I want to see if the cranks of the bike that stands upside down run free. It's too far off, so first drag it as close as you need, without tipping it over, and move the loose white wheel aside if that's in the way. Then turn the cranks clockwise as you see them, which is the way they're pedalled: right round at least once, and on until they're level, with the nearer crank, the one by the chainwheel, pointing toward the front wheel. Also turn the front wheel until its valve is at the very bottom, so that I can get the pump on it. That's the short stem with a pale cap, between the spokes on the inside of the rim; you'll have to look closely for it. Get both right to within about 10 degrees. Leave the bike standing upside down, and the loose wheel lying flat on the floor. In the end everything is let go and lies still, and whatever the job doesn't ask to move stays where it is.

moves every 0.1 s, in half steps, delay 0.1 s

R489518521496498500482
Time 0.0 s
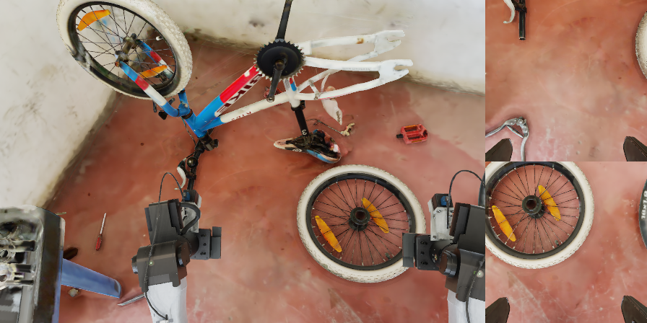C557 R568708315505588547599500490092 L441706327503587550599502490092

R480538541490496500482
R474554555486496501491
R475562559482500501500
R475560559484502501500
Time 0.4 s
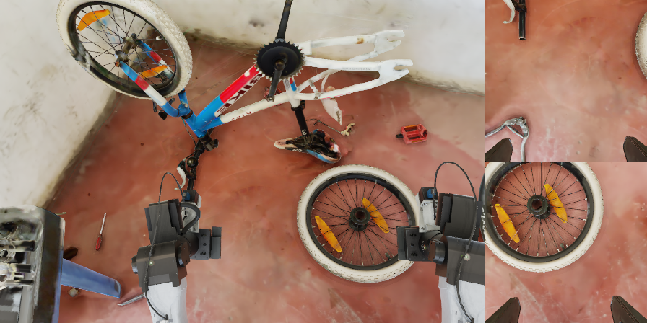C557 R565714322502590543600500494075 L441706327503587550599502490092

R477556557486502501500
R477556557486502499500
R475558557484500499500
R475554559486500499500
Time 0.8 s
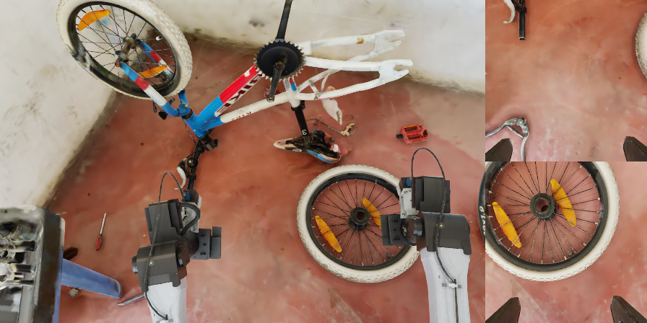C557 R560724331501594534600500497075 L441706327503587550599502490092

R475546563490500498500
R475538569494500498500
R473536567494500498500
R473540567492498498500
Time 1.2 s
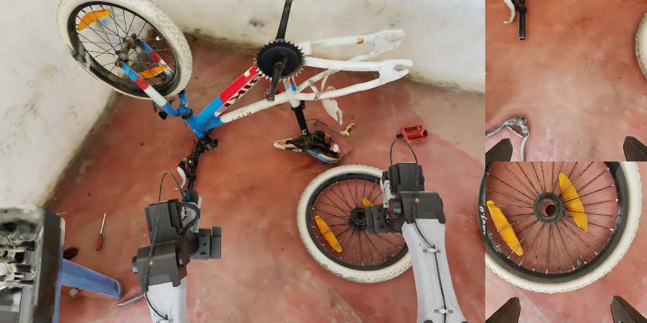C557 R555734340500597524600500499075 L441706327503587550599502490092

R473542567492498498500
R475540563492498498500
R480526545
R484520537496500498500
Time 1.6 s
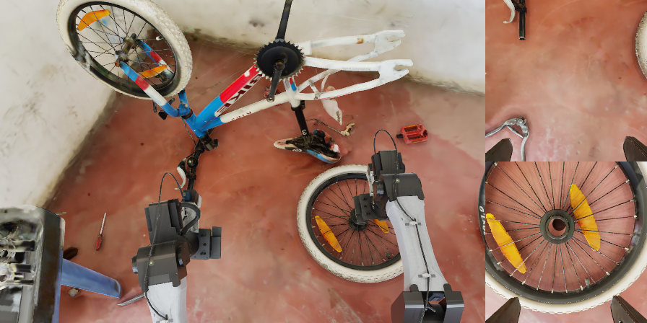C557 R551742350499598518600500501075 L441706327503587550599502490092

R485514533496500498500
R486516535
R485520529496500498500
R487516523496500498500
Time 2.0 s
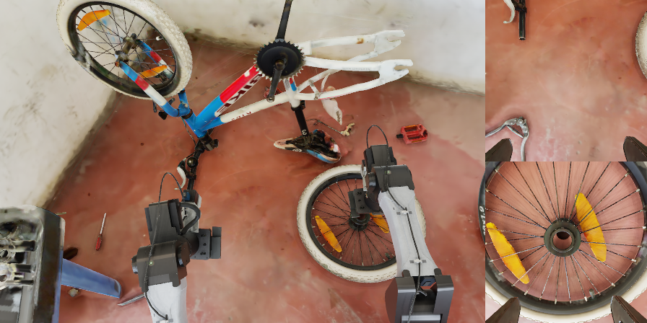C557 R549745354499599516600500502075 L441706327503587550599502490092

R489512521
R491510520498500500500
R491510518
R491510518496500498500
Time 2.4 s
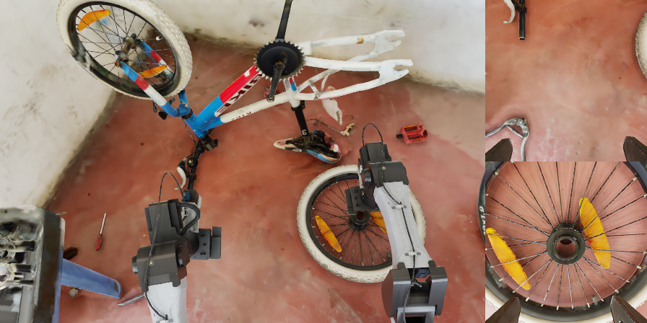C557 R548748357499599514600500503075 L441706327503587550599502490092

R489510517
R491506514
R492504510
R496500508
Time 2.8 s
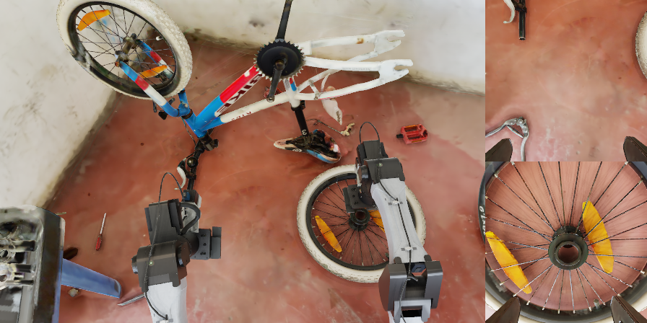C557 R547749358499599512600500503075 L441706327503587550599502490092

R496500506
R496500504
R496500504
R496502504
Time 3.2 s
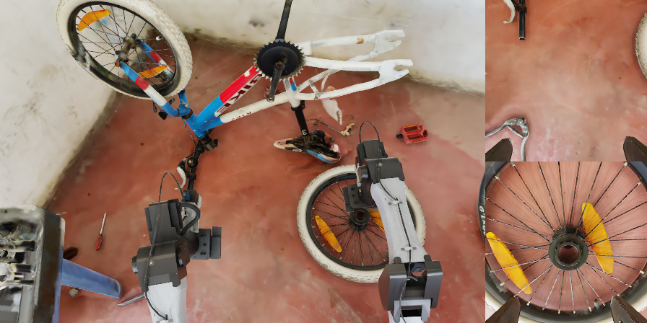C557 R547749359499599512600500503075 L441706327503587550599502490092

R498502504
hold
hold
hold
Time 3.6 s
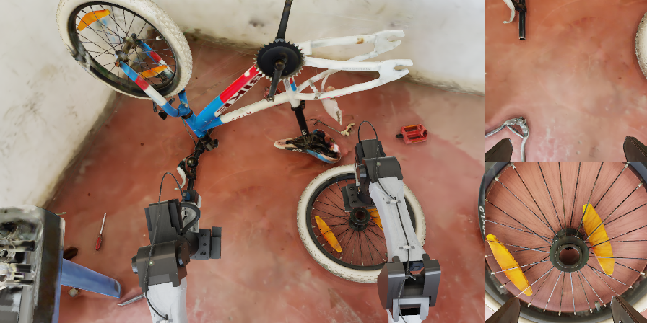C557 R547749359500599512600500503075 L441706327503587550599502490092

hold
R502528504496500502500
R502558508492500500500
R504578508490500500500
R504572500488500501500
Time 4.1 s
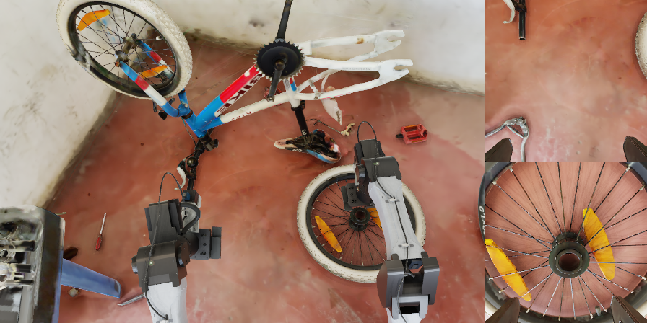C557 R547753361500599512600500502075 L441706327503587550599502490092

R506562494490502500500
R506552498
R506550496494502502500
R506546492494500502500
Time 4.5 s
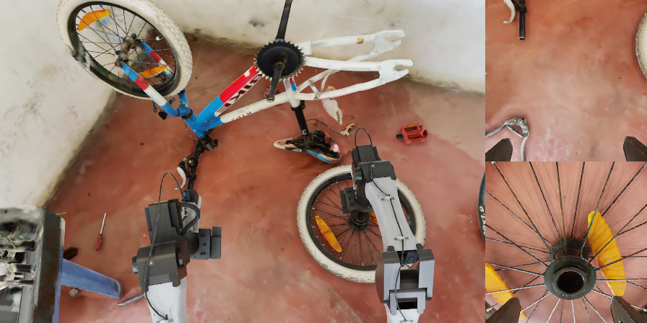C557 R547761362500600508600500502075 L441706327503587550599502490092

R506542492
R504538492
R504532492494500502500
R504532494
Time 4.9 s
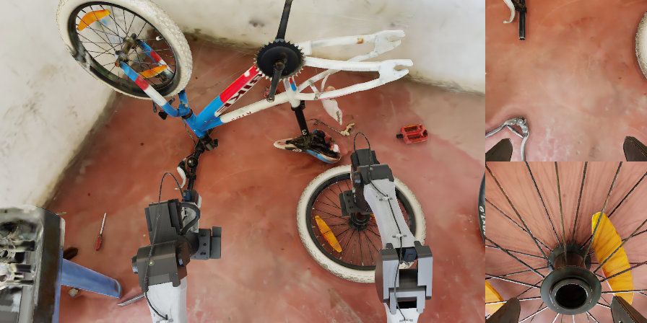C557 R547766362500600508600500502075 L441706327503587550599502490092

R506534494
R506534494
R504526492
R504522492
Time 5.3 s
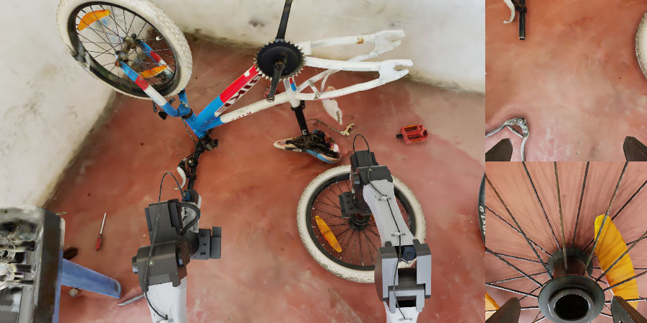C557 R547769362500600507600500502075 L441706327503587550599502490092

R504518492
R504518492
R504516492
R504516492
R502512494
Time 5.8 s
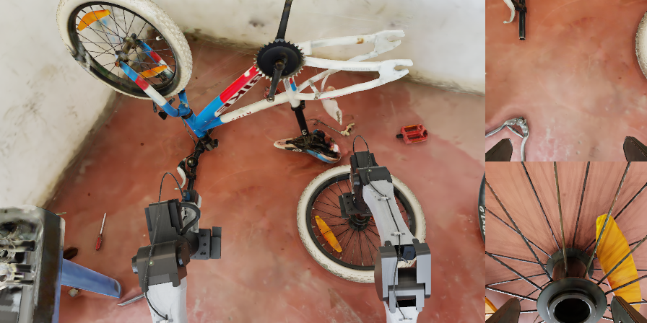C557 R547770361500600506600500502075 L441706327503587550599502490092

R502508496
R502504498
hold
hold
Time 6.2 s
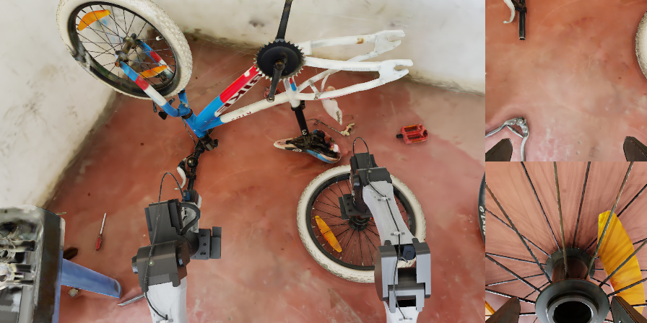C557 R547771361500600505600500502075 L441706327503587550599502490092

hold
hold
R502502498500500498460
R502502498500500498460
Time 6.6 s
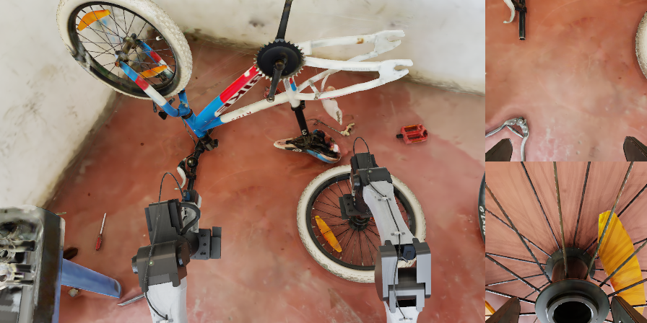C557 R547770361500600506600500502065 L441706327503587550599502490092

R500506496498498500460
R500508494496500498460
R498508496496500498461
R498508494496498498461
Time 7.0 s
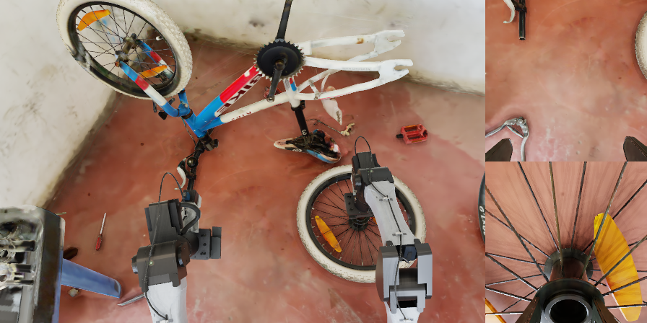C557 R547770361499600507600501502041 L441706327503587550599502490092

R498500496
R500494496
R500482496
R498470496
R498454494
R498440492
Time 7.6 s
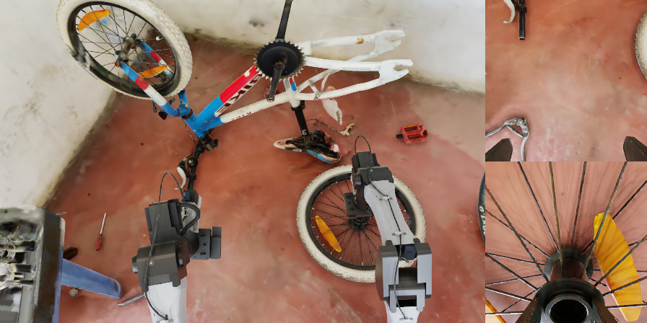C557 R547770362499600506600501502041 L441706327503587550599502490092

R487428477502496500490
R476414463504492500490
R462416452508486500490
R445416434510478500490
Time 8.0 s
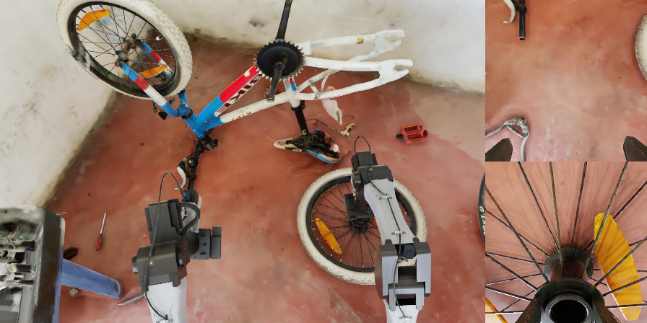C557 R547770359500600502600500502041 L441706327503587550599502490092

R433418425510474500490
R423418427512470503490
R421416435516470505490
R417418440516470509490
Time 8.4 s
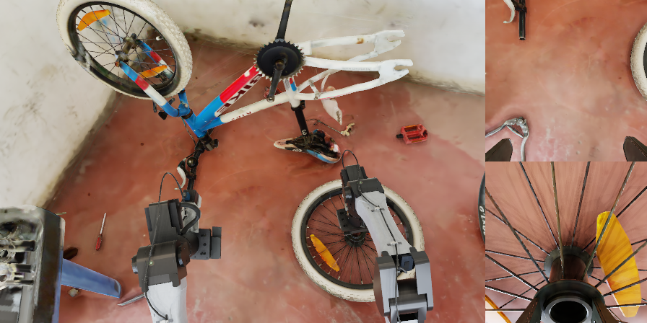C557 R541770347503600498599497512041 L441706327503587550599502490092

R417416442517470511490
R415416444519472511490
R415416446521472513490
R415416446521472513490
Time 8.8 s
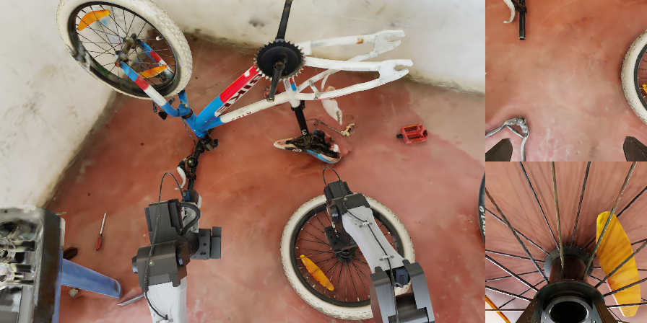C557 R531770336505600496597496525041 L441706327503587550599502490092

R418416448521474515490
R420416448521474515490
R422414453523476515490
R424416455523478515490
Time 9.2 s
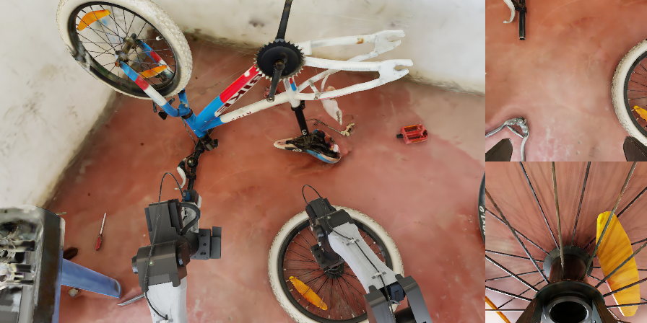C557 R521770324505600495592498539041 L441706327503587550599502490092

R443414479525486517490
R451432486525490517490
R460440498527494517490
R468442503527496513490
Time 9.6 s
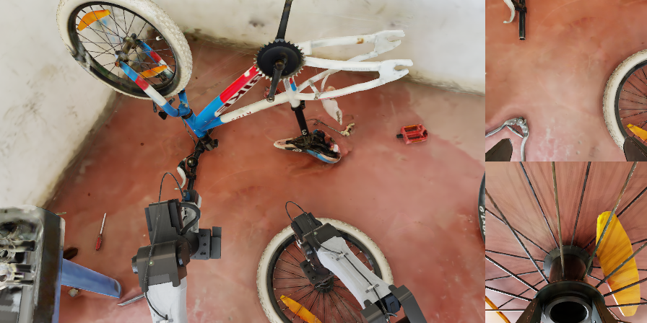C557 R514770316503600494588500548041 L441706327503587550599502490092

R470452507523498513490
R472460509519498513490
R472468509517500513490
R472470509515500513490
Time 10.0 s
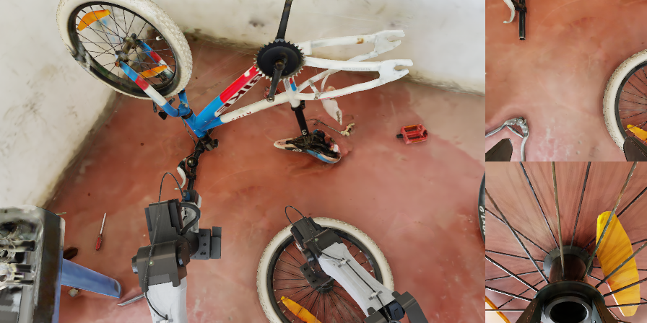C557 R514770315503600498587498549041 L441706327503587550599502490092

R472476509515500511490
R472482511513500511490
R472488511513500511490
R470494511511500512490
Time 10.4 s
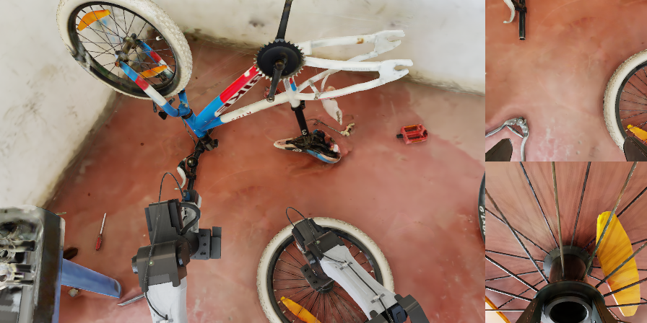C557 R514770315502600500587498549041 L441706327503587550599502490092

R470494511508500510490
R472492511508500510490
R472492509508500510490
R472492509506500510490
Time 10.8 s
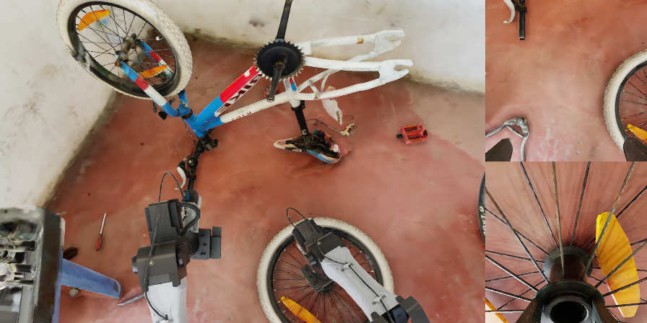C557 R514770315502600501587498549041 L441706327503587550599502490092

R472492509506500510490
R472492509506500510490
R472492509506500510490
R470492509506500510490
R472492509506500510490
R486496505504500504539 L500500500500500500489
R500500500500500500539 L500500500500500500489
R498468500500500500534 L497514524508498500494
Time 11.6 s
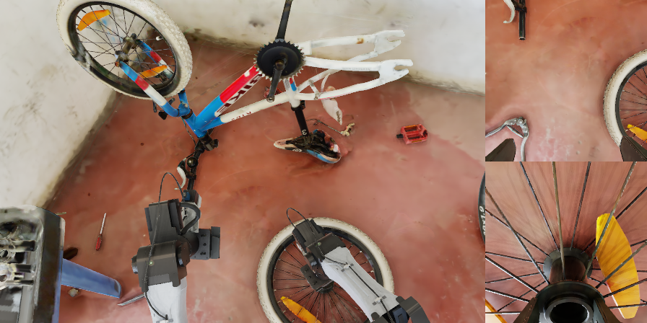C557 R514770315502600502587498549043 L441706327503587550599502490084

R498438500500500500534 L492528550516496499500
R494408504502500502534 L491544560520494497500
R492410508506500504534 L495534532510494496500
R484408537521500511510 L495530530512492495500
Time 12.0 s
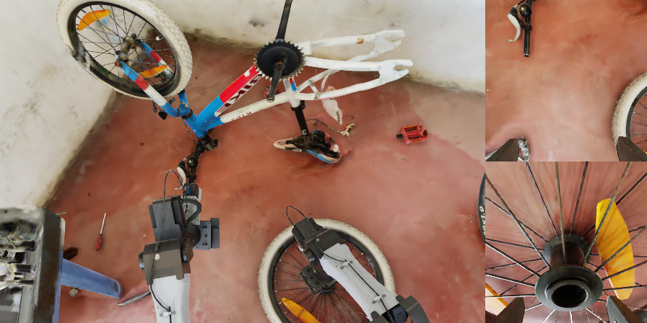C557 R516766313505600496587497549073 L440711336502582557600503491081

R488408539523500511500 L492526548522492495500
R490402540523500511500 L491538556522492495500
R494416554531502513500 L493548556518492493500
R497432564539502514500 L491548558520490493500
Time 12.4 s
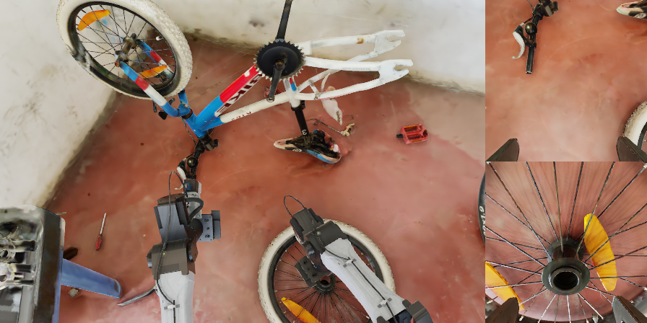C557 R514758318502600501587497549078 L438715346501573568600504495081

R499444566541502514500 L491550558518490493500
R503448568539500512500 L491556558516490493500
R509456564536502508500 L489560563516490493500
R513462561536502506500 L489560561516490493500
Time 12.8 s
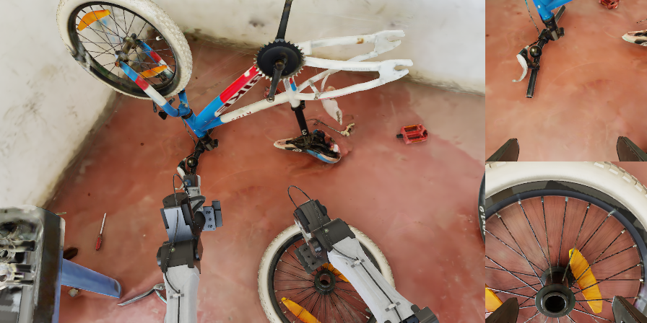C557 R513754329494598519588496547078 L437721358499561579600502499081

R513464559536502506500 L489562561514492493500
R513462561536502506500 L489564563516490495500
R513460559536502506500 L489562561516490495500
R513458559536502506500 L487566559514490495500
